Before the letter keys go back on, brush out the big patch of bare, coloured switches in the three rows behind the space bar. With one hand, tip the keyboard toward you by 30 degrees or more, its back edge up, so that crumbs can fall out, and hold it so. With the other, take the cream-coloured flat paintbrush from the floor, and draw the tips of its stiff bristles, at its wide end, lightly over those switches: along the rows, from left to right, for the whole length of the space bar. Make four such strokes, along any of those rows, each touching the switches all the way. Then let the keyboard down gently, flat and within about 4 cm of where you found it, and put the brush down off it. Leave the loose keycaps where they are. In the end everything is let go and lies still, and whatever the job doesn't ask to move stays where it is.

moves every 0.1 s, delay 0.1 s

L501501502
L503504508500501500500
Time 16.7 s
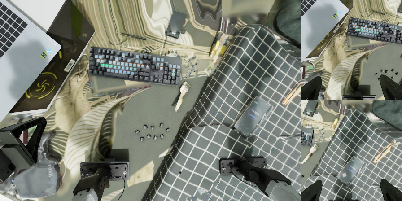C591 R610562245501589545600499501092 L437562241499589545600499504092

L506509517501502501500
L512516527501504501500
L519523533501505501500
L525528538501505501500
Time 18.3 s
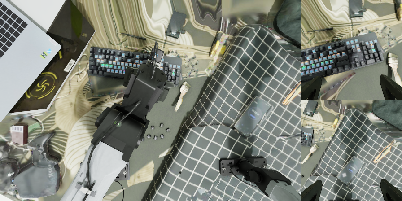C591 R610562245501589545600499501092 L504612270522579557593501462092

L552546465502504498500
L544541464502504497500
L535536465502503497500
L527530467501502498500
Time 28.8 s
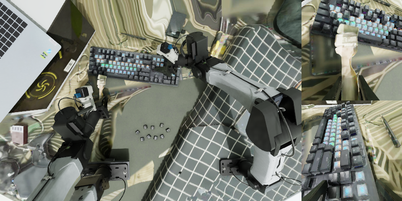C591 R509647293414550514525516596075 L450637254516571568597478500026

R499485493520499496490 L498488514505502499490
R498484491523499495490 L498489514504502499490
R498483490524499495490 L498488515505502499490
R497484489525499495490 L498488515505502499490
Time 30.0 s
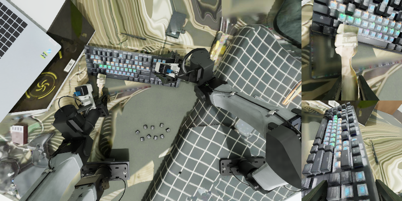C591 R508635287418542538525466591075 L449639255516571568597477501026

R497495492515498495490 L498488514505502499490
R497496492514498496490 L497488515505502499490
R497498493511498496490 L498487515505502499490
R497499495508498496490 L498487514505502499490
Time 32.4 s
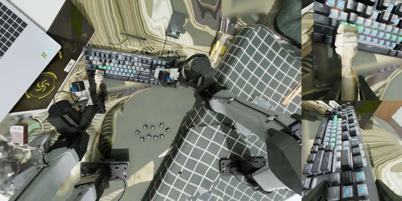C591 R508633285418539543524456586075 L447637260518570569597477498026

L500489515503502501490
L500489513504502501490
L500490511504502501490
L500490511504502500490
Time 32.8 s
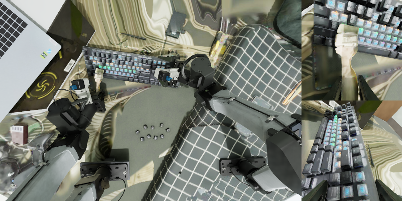C591 R508633285418539543524456586075 L447637261518570569597477498026

L500489511504502500490
L500488511504502500490
L500488511504502500490
L500488512504502500490
L500488512504502501490
L500488512504502500490
L500488512504502500490
L500488511504502500490
L499488511504501500490
L500488511504502500490
L500488511504502500490
L501492509504502501490
L502496507503502501490
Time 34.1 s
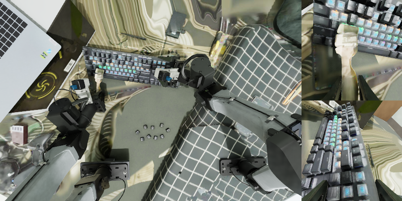C591 R508633285418539543524456586075 L447638261518570569597477498026

L504498508503501501490
L505499507
L505499505501501500490
L504499503
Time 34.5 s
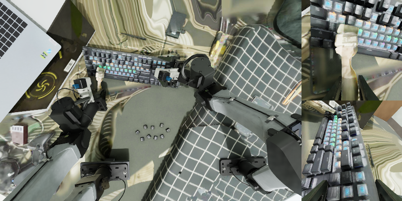C591 R508633285418539543524456586075 L448638262518570569598478497026

L509494504501502499490
L514489505502502498490
L523488503501503497490
L530488500499504497490
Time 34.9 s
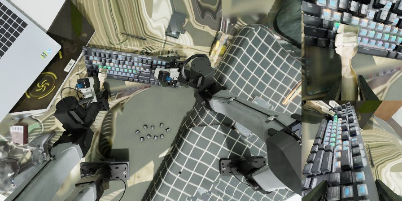C591 R508633285418539543524456586075 L451639262517571569598479497026

L540488498499505496490
L545488499500506495490
L544493497499506494490
L542500494496506494490
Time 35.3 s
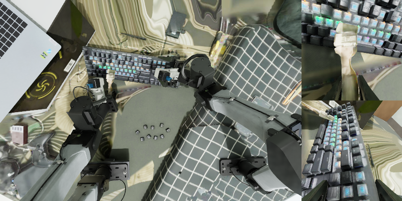C591 R508633285419539543524456586075 L460639260518574565598478497026

L534500494497506494490
L534498496498507493490
L533496497499507493490
L536496497500509492490
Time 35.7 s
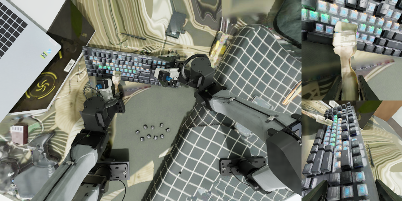C591 R508633285419539543524456586075 L467640258519575563597477498026

L533496497500509492490
L527496499500507493490
L528496498500508494490
L527495498500508494490
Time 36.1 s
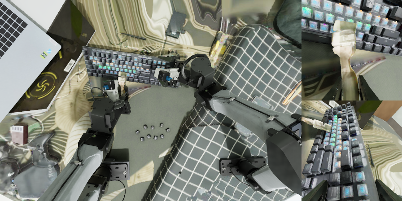C591 R508633285419539543524456586075 L474640257523575562597475496026

L522494500501507494490
L520494501501506495490
L522495500501507495490
L524495500501508494490
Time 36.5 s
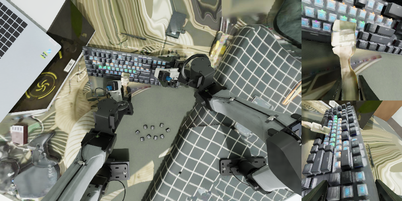C591 R508633285419539543524456586075 L476640256523575562596474496026

L524494499501508494490
L523494499501509494490
L522494499501510494490
L522494499501510494490
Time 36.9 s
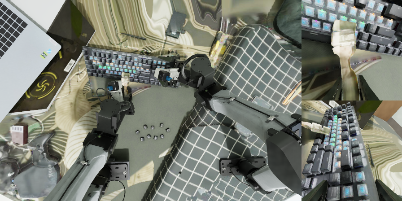C591 R508633285419539543524456586075 L476640256522575562596474498026

L522494499501511494490
L522494499501511494490
L522494499501511494490
L522494499501511494490
L522494499501511494490
L521494499501510494490
L521494499501510494490
L521494499501510494490
L521494499501510494490
L521494499501510494490
L500500500500500500490
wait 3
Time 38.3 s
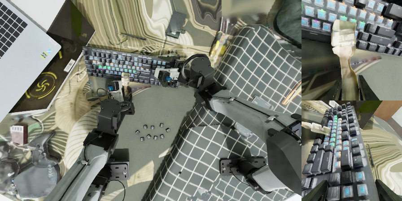C591 R508633285419539543524456586075 L477641256522575562597474498026

hold
L509497499500507495490
L517496497499514492490
L524495495499518490490
L531494493500521488490
L531494493500519490490
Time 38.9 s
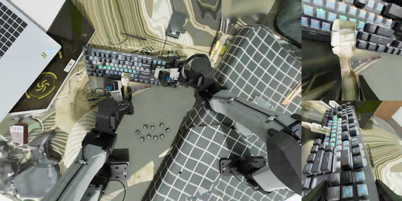C591 R508633285419539543524456586075 L476641256525575561596471496026

L535494492500520490490
L539494491501520490490
L538494492501519490490
L522495496501511494490
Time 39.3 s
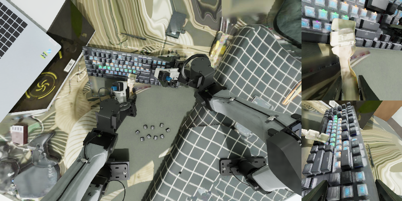C591 R508633285419539543524455586075 L484640254538573557592464484026

L511496499501505497490
L507497501501503498490
L504497502501502499490
L502497504501500500490
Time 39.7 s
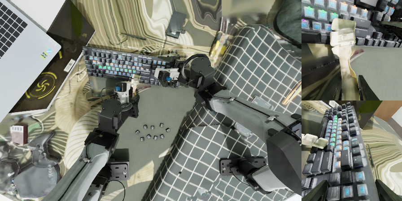C591 R508633285419539543524455586075 L485640254540572556591463482026

L500498505501499501490
L500497505
L500497505
L500497504
L500497505
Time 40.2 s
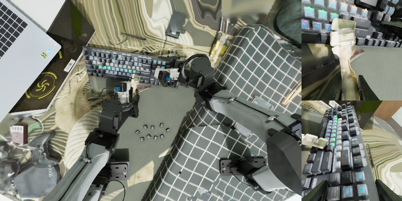C591 R508633285419539543524455586075 L485640254540572556591464482026

L500497505
L500497505
L500497505
L500497505
L500497505
L500497505
L500497504
L500497505
L500497504
L504483507505500498490
L507468510509500497490
L495461510507502498490
L481458509505504499490
L467469507503504501490
L461479506503505503490
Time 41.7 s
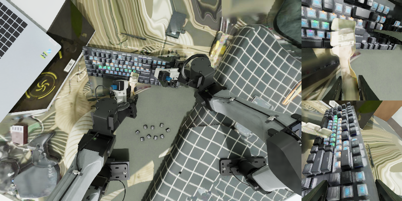C591 R508633285419539543524455586075 L483633255540572556591463482026

L474485504503505503490
L475493503503506503490
L471499504502506503490
L474500503501504502490
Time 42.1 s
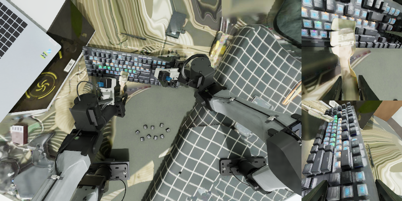C591 R508633285419539543524455586075 L472632256539575554592466481026

L473502504502504503490
L469501506503504503490
L460501509504503503490
L462501509505504503490
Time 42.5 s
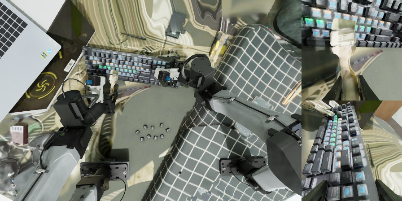C591 R508633285419539543524455586075 L461633258536576553593469482026

L475500506505505502490
L480499506505505502490
L482499506505504501490
L481498507505502501490
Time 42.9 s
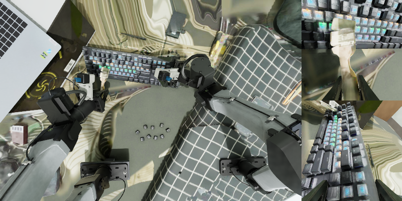C591 R508633285419539543524455586075 L452635261535576555594472480026

L484499506504500502490
L486499506504499503490
L488499505503497503490
L492498501501497503490
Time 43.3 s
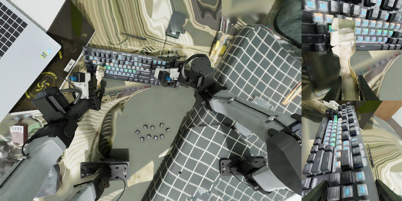C591 R508633285419539543524455586075 L448635262533575557594474480026

L496497498500498503490
L499496496500498503490
L501494495500498503490
L502493495
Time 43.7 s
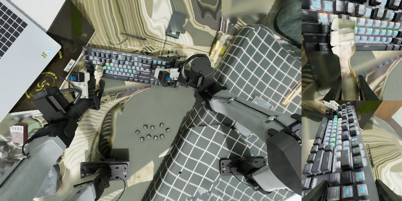C591 R508633285419539543524455586075 L447636263530576557595477481026

L501493495
L499495495
L500497494
L500496495
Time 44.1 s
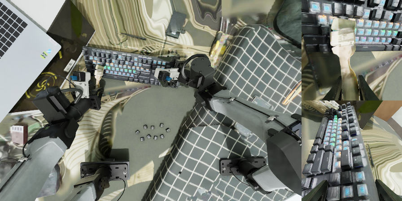C591 R508633285419539543524455586075 L447635263528577557596478481026

L500496495
L500496495
L500496495
L500496495
L500498494
L500501494
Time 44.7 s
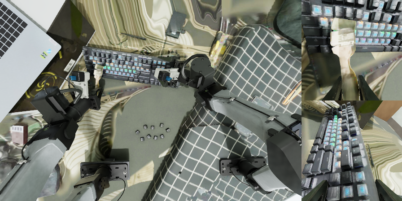C591 R508633285419539543524455586075 L447634263528576558596479482026

L500502496
L500502497
L500502497
L499502497
L500502497
L500502497
L500502497
L500502497
L500502497
L499501498
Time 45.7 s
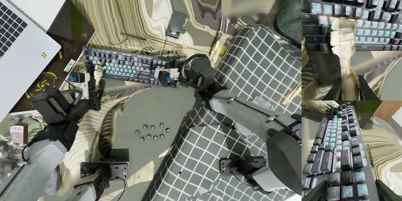C591 R508633285419539543524455586075 L448634262528576558596478482026

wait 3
L497502499
L495504499499501501490
L497504499
L497506499498501502490
L496508499498501502490
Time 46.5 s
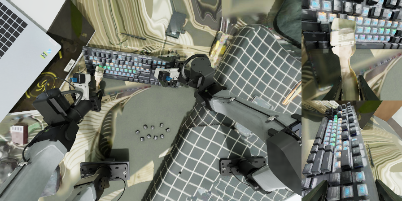C591 R508633285419539543524455586075 L448635261528577557596478482026

L496509499498501502490
L496510500498502502490
L497511500
L497510500
